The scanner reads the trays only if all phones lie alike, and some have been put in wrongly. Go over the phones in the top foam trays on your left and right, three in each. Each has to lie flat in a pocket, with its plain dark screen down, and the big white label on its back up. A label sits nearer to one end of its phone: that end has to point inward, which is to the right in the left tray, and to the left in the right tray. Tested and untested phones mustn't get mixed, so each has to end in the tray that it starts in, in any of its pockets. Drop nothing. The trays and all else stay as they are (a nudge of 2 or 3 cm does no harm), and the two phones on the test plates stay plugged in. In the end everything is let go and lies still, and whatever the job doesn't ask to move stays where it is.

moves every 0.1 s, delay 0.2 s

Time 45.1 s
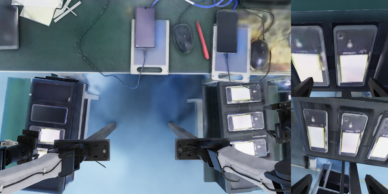C588 R619668239491599509523511403091 L387705207501600502513498599092

R471469520506495510500 L508496528
R469469524507495510500 L507497532
R467470525508495511500 L507499535
R472474519507497510500 L506499527
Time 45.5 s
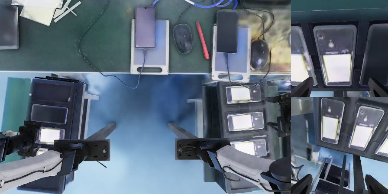C588 R613663246483598512529517406091 L388705216501600502513498599092

R472476518507497510500 L504501526
R472477516506498510500 L502503523500497501500
R472478517506497509500 L501505525
R477480513505498507500 L499504520
